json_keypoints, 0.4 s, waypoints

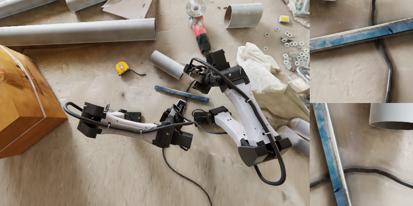R 169 -145 144, 15 34 -93, 88 -48 -4, 44. L 33 -44 131, 59 -26 -76, -45 -89 -4, 42. Camera -10 -12 849, 12 10 -99, 1 -100 -10
{"right": {"points": [151.2, -185.1, 255.2, 140.3, -129.2, 144.8, 197.0, -159.9, 142.5]}, "left": {"points": [-37.8, -12.7, 223.2, 19.1, -71.9, 130.3, 46.8, -16.7, 132.7]}}

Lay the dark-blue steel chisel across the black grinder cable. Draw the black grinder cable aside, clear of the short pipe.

{"right": {"points": [171.7, -214.8, 303.7, 170.8, -155.3, 194.5, 225.4, -191.2, 194.0]}, "left": {"points": [-33.3, 3.4, 263.4, 20.6, -59.3, 171.2, 48.8, -4.4, 171.0]}}
